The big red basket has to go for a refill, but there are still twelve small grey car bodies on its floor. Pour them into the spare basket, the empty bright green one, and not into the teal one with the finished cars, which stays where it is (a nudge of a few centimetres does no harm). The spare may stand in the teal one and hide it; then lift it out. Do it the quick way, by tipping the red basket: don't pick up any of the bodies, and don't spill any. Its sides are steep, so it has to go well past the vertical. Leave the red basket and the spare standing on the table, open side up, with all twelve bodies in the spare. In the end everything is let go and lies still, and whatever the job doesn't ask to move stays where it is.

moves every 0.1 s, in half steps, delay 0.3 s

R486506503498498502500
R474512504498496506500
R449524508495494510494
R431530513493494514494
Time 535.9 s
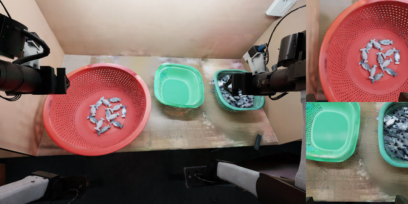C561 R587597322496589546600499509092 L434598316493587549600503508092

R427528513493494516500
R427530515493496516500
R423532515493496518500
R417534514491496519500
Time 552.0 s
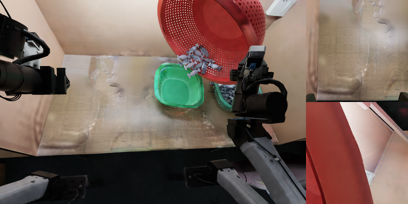C561 R584568333519455587578452459020 L434598316493587549600503508092

R468520494502494478490
R472522496501496480490
R474524494499496482490
R474522494501496482490
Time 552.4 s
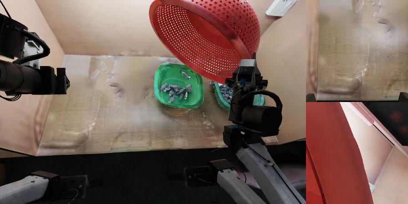C561 R580569330511449585576449460020 L434598316493587549600503508092

R476520492501496482490
R476520492501498482490
R476522496499498484490
R480520501499500486490
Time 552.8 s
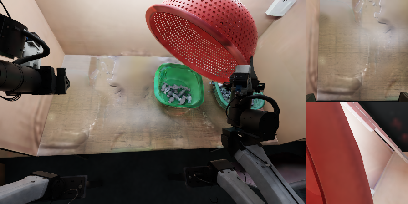C561 R578570328506445584574446459020 L434598316493587549600503508092

R486518505497500488490
R489518507495502490490
R489518507495502490490
R491518507495502492490
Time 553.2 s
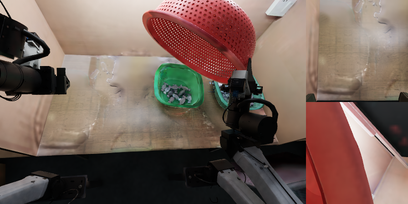C561 R576570326503444582573445459020 L434598316493587549600503508092

R491516507495502492490
R494510506
R496508506
R498508506
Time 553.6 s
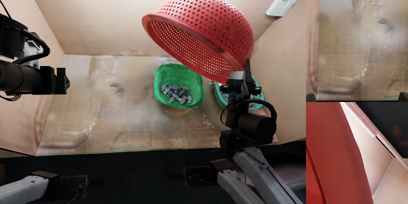C561 R576571327502444583571443460020 L434598316493587549600503508092

R500506506
R500504504
hold
hold
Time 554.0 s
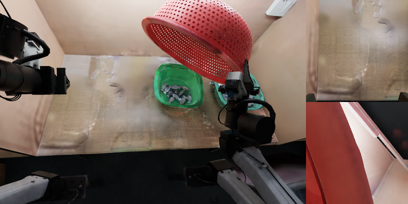C561 R575572327502445584570441460020 L434598316493587549600503508092

hold
R498494500500498506490
R496490502499494512490
R488480503496490524490
R486464503493486536490
R484452503493486544490
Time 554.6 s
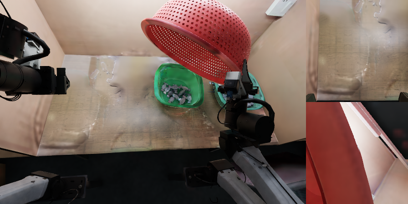C561 R574574328500448585571440464020 L434598316493587549600503508092

R490438497496488550490
R492442495494488554490
R490456497488490553490
R486470499484490553490
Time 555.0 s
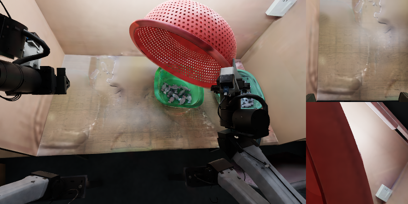C561 R567574331498459591582448478020 L434598316493587549600503508092

R486472499482492553490
R484478501480492553490
R482484501480494553490
R478492500478494551490
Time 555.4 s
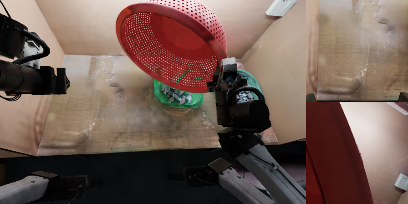C561 R561577332498475597592461492020 L434598316493587549600503508092

R474498500476494550490
R472504500474496548490
R468504502474498548490
R464508501472498548490
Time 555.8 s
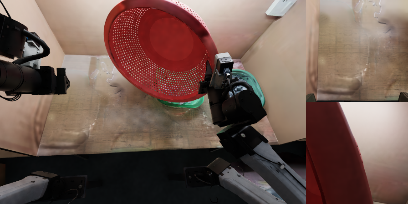C561 R555584333495496600596474504020 L434598316493587549600503508092

R462508501472500548490
R460512499470502548490
R456512499470502548490
R454514499471504546490
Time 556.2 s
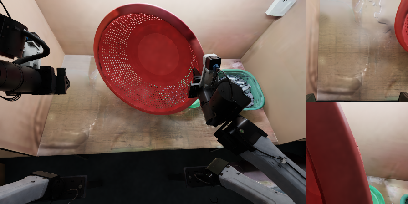C561 R547594333491519598598487511020 L434598316493587549600503508092

R448518498469504546490
R462496501481504539490
R458500499481504539490
R452506497475504536490
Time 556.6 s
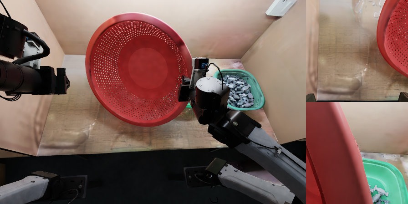C561 R540605332489540591599500512020 L434598316493587549600503508092

R460498499482504531490
R452508499478504530490
R448514496472504530490
R456502499480504529490
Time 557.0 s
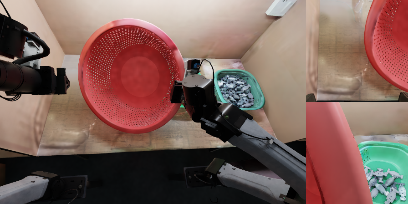C561 R535611331486551585599509511020 L434598316493587549600503508092

R450510496476504528490
R446516492470504528490
R452506497478504526490
R448514492474504526490
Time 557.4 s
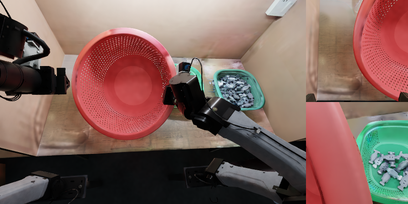C561 R529619330483564575598518507020 L434598316493587549600503508092

R443520490470504526490
R450510494476504522490
R447520490472504522490
R443524486468504524490
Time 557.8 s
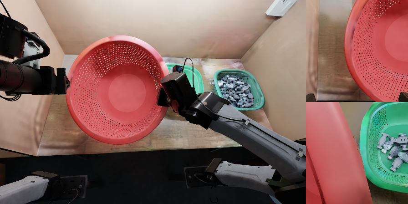C561 R523626328480575563597524502020 L434598316493587549600503508092

R448512492474504522490
R447522488470504522490
R445526486470504520490
R445526488472502520490
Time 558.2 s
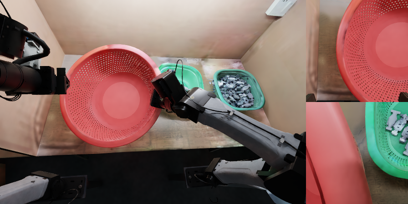C561 R518634326477583551596529495020 L434598316493587549600503508092

R455526489479502517490
R462520495485500515490
R468518498491500513490
R476518496491500509490
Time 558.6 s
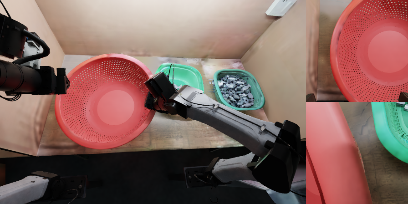C561 R513642325474588540594533489020 L434598316493587549600503508092

R484520493491500507490
R489526491492500503490
R491528489492498503490
R491526489492498503490
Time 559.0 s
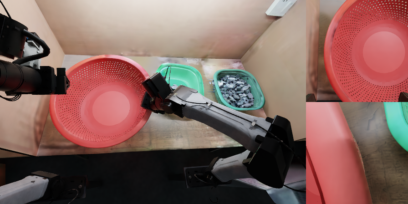C561 R510644325471587539592536488020 L434598316493587549600503508092

R493528489492498501490
R493528489490498499490
R497524490492498499490
R499522490494498498490
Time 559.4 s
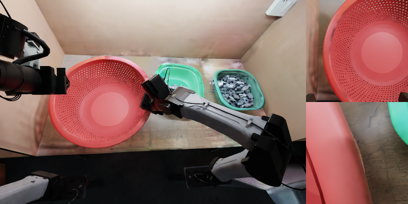C561 R509646325469587538591538487020 L434598316493587549600503508092

R501520490494498498490
R501518490494498498490
R501518492494496496490
R501518492494496496490
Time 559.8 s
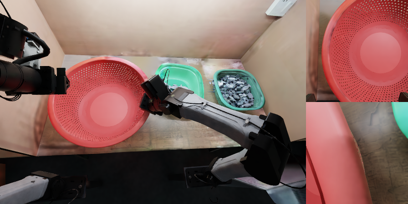C561 R509646325468587537591539486020 L434598316493587549600503508092

R501516492496496496490
R502514494
R502512494
R502512494
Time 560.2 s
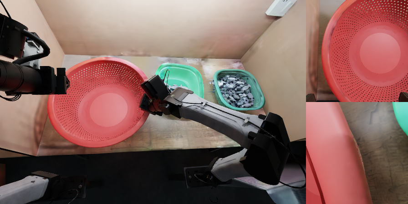C561 R508647325468588536591539485020 L434598316493587549600503508092

R504512494
R504510496
R504510494
R504510494
R502510494
R502510496
R502508496
R502508496
R502508496
R504508496
R504508496
R502508496
R502508496
R502508496
R502506496
R502506496
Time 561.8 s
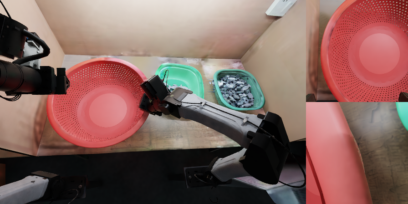C561 R508647325467588536591540486020 L434598316493587549600503508092

R502506498
R502506498
R502506498
R502506498
R502506498
R502506498498500498540
R502506496498500498540
R502498502500504502529
R495466520505512512500
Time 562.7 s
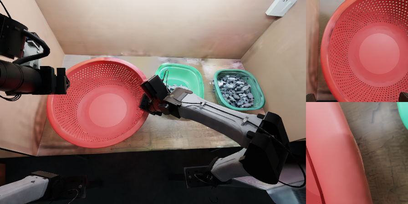C561 R509651323470590532593535489044 L434598316493587549600503508092

R494466522505514514500
R495468520505512512500
R495470516505510510500
R501466508503508508500
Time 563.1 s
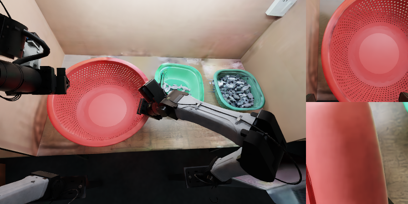C561 R509652322471591531594533490059 L434598316493587549600503508092

R506458502504506506500
R517432491504504504500
R521410483504502504500
R521390481508502507500
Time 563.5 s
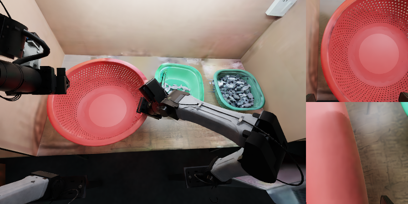C561 R510650321471590531593535487059 L434598316493587549600503508092

R522384479509500509500
R519402481507500509500
R513420487508500507500
R504450494506500504500
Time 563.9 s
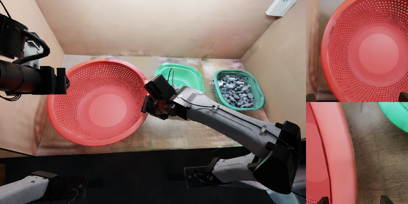C561 R515635316470590532593535486059 L434598316493587549600503508092

R500472500
R500482502
R500484502
R498484502
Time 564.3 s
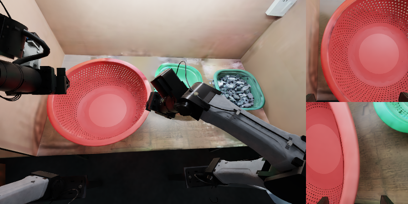C561 R517629315469589533592537486059 L434598316493587549600503508092

R498484502
R500486504
R500490502
R500494502
hold
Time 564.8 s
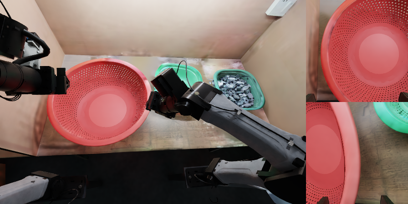C561 R516628315469589534592537486059 L434598316493587549600503508092

hold
hold
hold
hold
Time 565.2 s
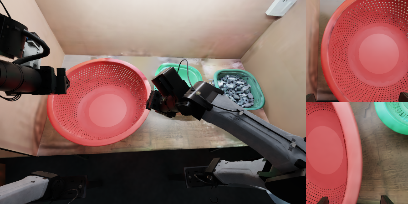C561 R516627315468588535591538486059 L434598316493587549600503508092

hold
hold
hold
hold
